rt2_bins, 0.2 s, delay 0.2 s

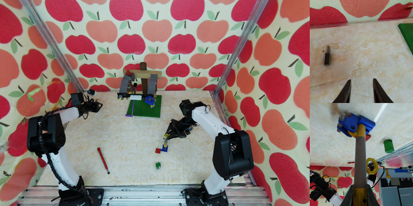R 256 -124 143, -22 66 -72, -95 -30 1, 19. L 531 350 79, 73 -22 -65, -22 -97 8, 36. Camera -59 -56 798, 65 0 -76, 0 -100 0

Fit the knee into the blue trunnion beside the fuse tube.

0 128 128 128 128 128 128 255 132 143 127 131 130 135 159
